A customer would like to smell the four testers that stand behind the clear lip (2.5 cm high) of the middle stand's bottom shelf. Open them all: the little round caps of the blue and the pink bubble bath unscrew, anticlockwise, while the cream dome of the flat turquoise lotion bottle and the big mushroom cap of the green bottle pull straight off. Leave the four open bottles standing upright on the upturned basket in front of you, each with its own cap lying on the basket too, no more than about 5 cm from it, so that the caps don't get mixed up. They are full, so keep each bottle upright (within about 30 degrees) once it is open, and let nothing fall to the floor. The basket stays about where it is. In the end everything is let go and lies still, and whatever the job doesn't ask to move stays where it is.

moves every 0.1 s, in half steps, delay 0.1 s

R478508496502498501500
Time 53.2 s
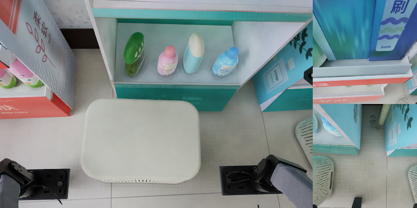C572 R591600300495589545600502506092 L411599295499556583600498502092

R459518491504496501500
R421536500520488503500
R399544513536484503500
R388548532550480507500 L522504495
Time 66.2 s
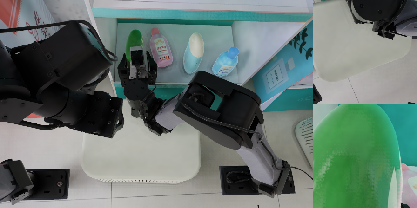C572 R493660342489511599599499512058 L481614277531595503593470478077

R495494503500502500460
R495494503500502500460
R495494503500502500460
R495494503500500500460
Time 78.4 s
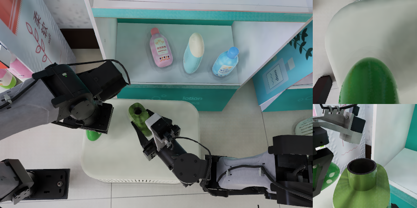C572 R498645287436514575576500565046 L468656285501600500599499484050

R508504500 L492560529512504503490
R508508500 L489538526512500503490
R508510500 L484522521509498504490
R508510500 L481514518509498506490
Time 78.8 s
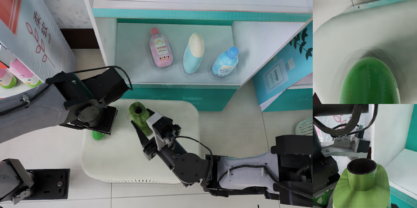C572 R498644288436513576576503565046 L470665287504600503598497479050

R508510500 L477512515506496508490
R508508500 L474514512506496510490
R504506501 L472514511506496510490
R502504501 L475512510506498510490
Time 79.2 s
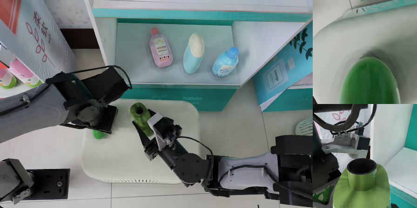C572 R499645287436513576576502565046 L470666288505600504598496479050

L479508509504498509490
L481508508504500509490
L484508506504500509490
L487506503502500507490
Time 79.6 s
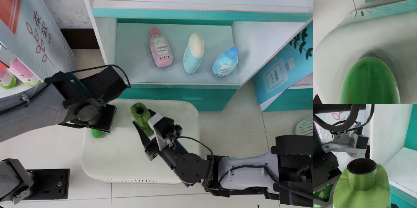C572 R499645287436513576576502564046 L469666289503600505598498480050

L492506500
L495504497
L497504497
L497504495
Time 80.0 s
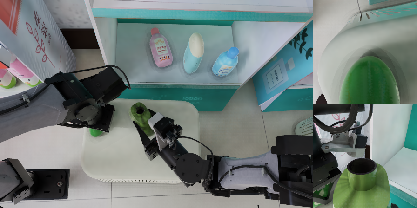C572 R499645288436513576577502564046 L468667290501600507598500480050

L497504495
L499504496
L499502496
L499502496
L499502496
L501502496
L501502496
L501502496
R502504501 L501502496498500499528
R502506501501502498490 L501502496498500499528
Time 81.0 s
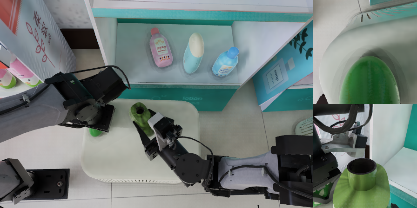C572 R499645288436513576577502564046 L468667290501600507598501480051

R502506501 L501474496498500499524
R502506501 L508442494
R500506500 L510392492
R498506499 L514342493497500495500
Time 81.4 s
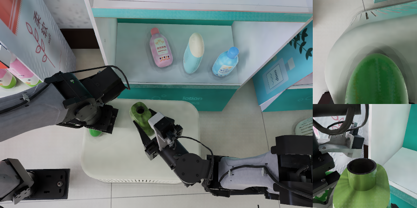C572 R499645288437513576577502564046 L466666289498600506598503480076

R499506498 L539312479494482482500
R499506498 L549308455486466476500
R499504498 L568322423472436464495
L587334399463416451495
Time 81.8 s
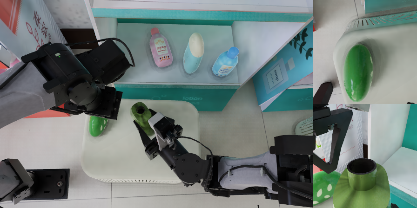C572 R499645288437514577577501563046 L472645293502600509599499486076

L593348392463402445493
L590356396468394442500
R479494501500502500490 L576370417475404448500
R460490502500504500490 L564380438481418454500
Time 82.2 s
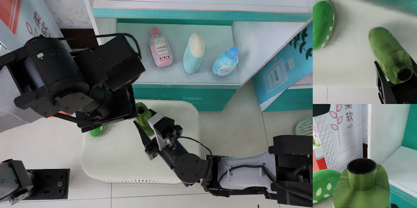C572 R499646288437514577578501563046 L487625281523597505593477530068

R439490504 L541408463485442463500
R425490503 L524432473489464472500
R440512499 L509448482493480480500
R459530497499496498490 L509450482497490481500
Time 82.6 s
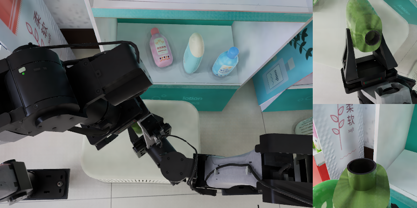C572 R491645289439513578579501561046 L493618277531595507579471555068

R480540497 L509448482497494481500
R485530496 L509450482499498481500
R485510496501496511490 L507452483498500483500
R486514496500496506490 L502466484499502487500
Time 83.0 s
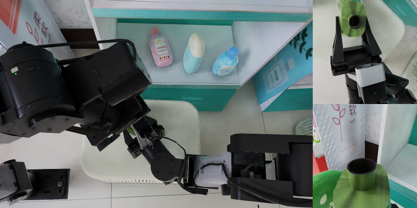C572 R489651290440515578579499561046 L493616277533594508575469558068

R487514494 L501484488498502493500
R489512495 L501500490
R489514495499496496490 L500506494
R489512495499496496490 L499506496
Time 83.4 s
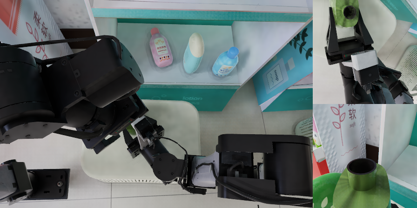C572 R489652290439512579579503561046 L494611276539592508573463558068

R489512495499496496490 L501506498
R489512495498496493490 L500506500
R491512494498496493490 L500506500
R493512494498496493490 L499506502
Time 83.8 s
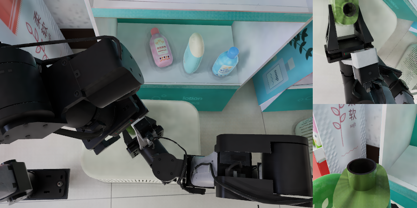C572 R489652290439511579579503561046 L494611275539592508573464558068

R495512495500496494490 L499506502
R499512496500496494490 L499506502
R499512496500496494490 L500506500
R499512496500498494490 L500504500
R499512496500498494490 L500504500
R499510496500498494490 L499504502
R499512496499498496490 L499504502
R501510496 L499504502
R501510496 L499504502
R501510496
R501510496
R501510498
R501510498
R501510498
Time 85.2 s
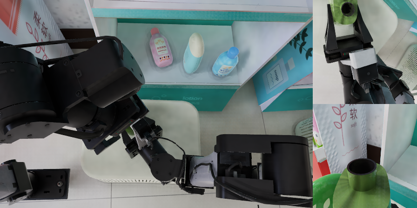C572 R488652289439512579579502561046 L494612275539592507573464558068

R501510498
R501508498
R501508498
R501508498
R500508500
R502506501
R502504501
R500504500
R500504500
R500504500
R502504501
R500504500
R502504501
R502504501
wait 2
R500504500499498498528
R502504501499498498528
R502502501501500498524
R504470509503506513500
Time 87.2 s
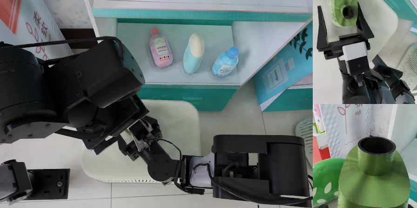C572 R488658288437519576576496564072 L494612275539592507574464558068

R501454511503508519500
R501454511503508519500
R512448495503504519500
R525442478503498519500
R544428452502494517500
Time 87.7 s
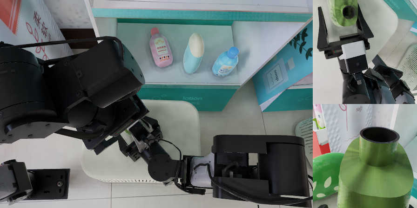C572 R489658287437519575576496565072 L494612275539592507574464558068

R555416434502492515500
R560416444503498513500
R566436464500508506500
R580472509501524496500
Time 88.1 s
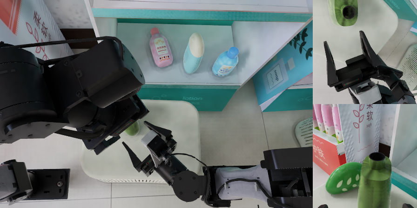C572 R496644276430512570571503571072 L494612275539592507574464558068

R591494541501534490500
R607514582501548488500
R614522609501556490500
R616528634501562490500
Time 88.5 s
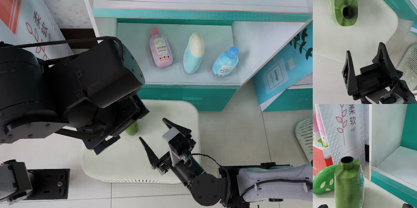C572 R508641281440513579579503561072 L494612275539592507574464558068

R613528637500562492500
R601524632501556496500
R592526628501548498500
R573524608502534501500
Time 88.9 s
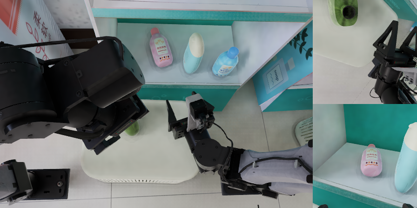C572 R527647304472516595596498529072 L494612275539592507574464558068

R553514590503520505500
R523508568507504506500
R506500557508496508500
R490490537509492506500
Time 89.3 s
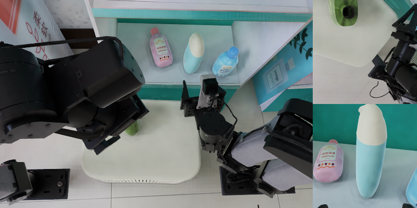C572 R538655319488520597599496513072 L494612275539592507574464558068

R482476522510492509500
R477468515512492509500
R482474512511496507500
R486478513509498504500
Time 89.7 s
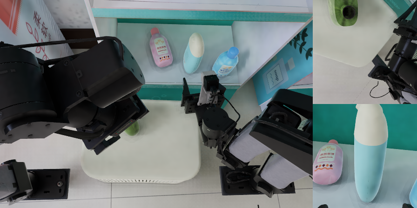C572 R538655321485519597599498515072 L494612275539592507574464558068

R489482511508498502500
R491484510
R497490505
R499496504
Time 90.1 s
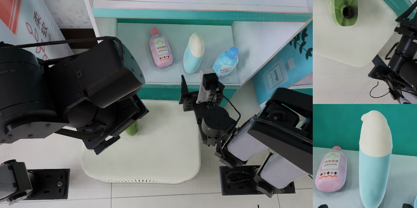C572 R536653322484516597599499516072 L494612275539592507574464558068

hold
hold
hold
hold
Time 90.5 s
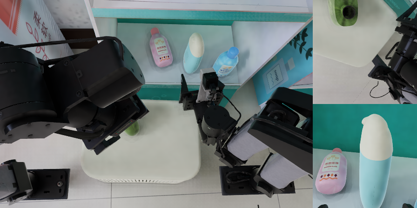C572 R536652322484515598599499516072 L494612275539592507574464558068

R501510521498506499500
R499518543498512499500
R500526564498516499500
R500530570500518500500
R504528563500516500500
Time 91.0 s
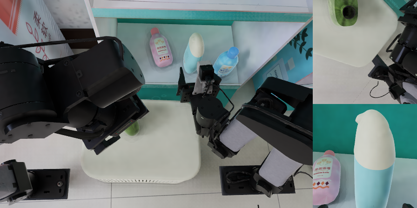C572 R536654328489515598599499511072 L494612275539592507574464558068

R502522554500514500500
R504512538499510502500
R505510528500508500500
R507514514498506499500
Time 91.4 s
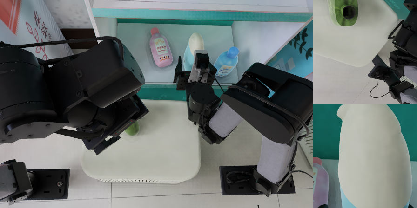C572 R536658339498514599600500503072 L494612275539592507574464558068

R505516505
R504510499
R504504499
R504504499
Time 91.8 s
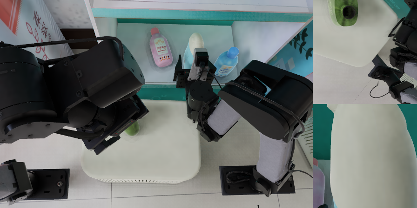C572 R536659341499515599600499501072 L494612275539592507574464558068

R504504499
R502504499498502499460
R502504499498502499460
R502504499498500499460
R501504498498500499460
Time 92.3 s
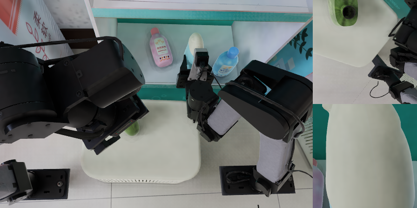C572 R537659341499515599600499501044 L494612275539592507574464558068

R501504498498500499460
R501504498498500499460
R499486498
R499468496
R495436486
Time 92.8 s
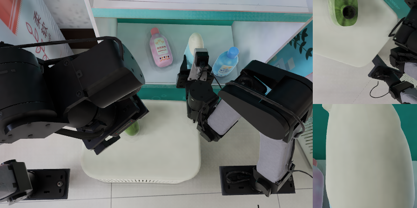C572 R537659341499515599600498501044 L494612275539592507574464558068

R490406475
R482384452505498505490
R475382431509500506490
R464412395504494499490
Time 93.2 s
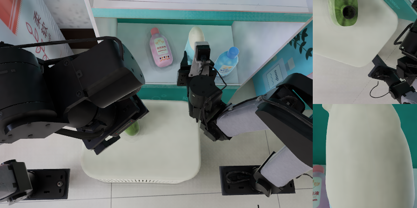C572 R534647337497517598600497503044 L494612275539592507574464558068

R460440369502492492490
R458468352501486488490
R459478349504482486490
R465484352505472489490
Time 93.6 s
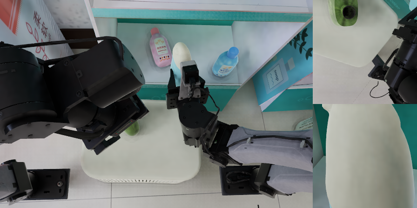C572 R522639316484518597598492518044 L494612275539592507574464558068

R467482353509464490490
R465480360510456494490 L512492487498496501500
R461478366511450497490 L522484473495492503500
R464480387511456497490 L532480465494486500500
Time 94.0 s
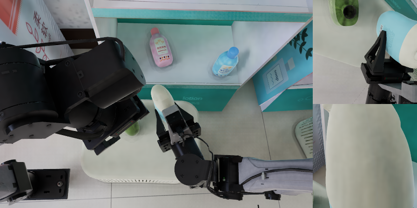C572 R512640290458519589588484545044 L494612274537593506574466558068

R464478402511464499490 L535472468494478498500
R467474429507482504490 L521474485499478498500
R471474445506494510490 L508480500502480499500
R481472472503504511490 L499484510504484499500
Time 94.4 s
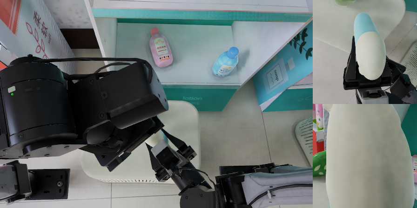C572 R506641274441520578574477563044 L500611268537593503573469561068

R489464489502508515490 L499486510504488499500
R496458501501510519490 L500484508505492497500
R498460501501510519490 L502484509505494497500
R498462501500508516490 L502486507505494497500
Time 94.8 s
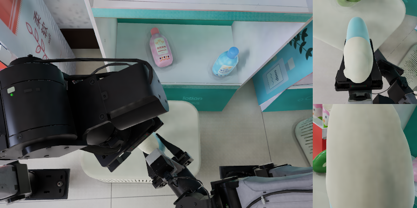C572 R505642271440520578573474563044 L499610268536593504570470564068

R496462501499508518490 L501492504
R496464499500506516490
R496472499498504514490
R498480499499502510490
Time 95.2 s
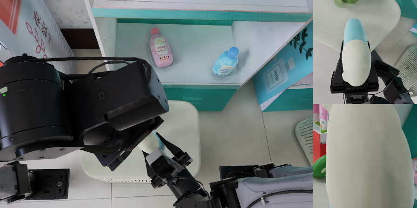C572 R504639271442517579576477561044 L499609269537593507569468565068

R500486500498502506490
R500492500
R499494498
hold
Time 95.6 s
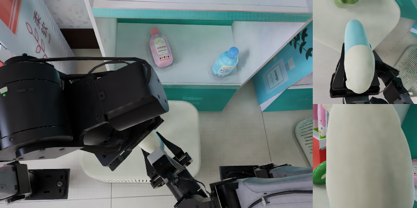C572 R504637272442515580578480560044 L499609269537593507568468565068

R501504498
R502506501
R502506501
R502506501
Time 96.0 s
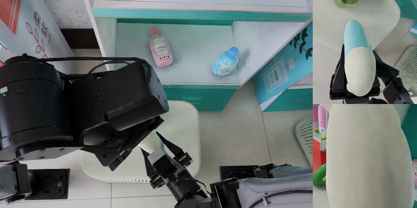C572 R504637271442515580578481560044 L499609269537593507568468565068

R500506500
R500506500
hold
hold
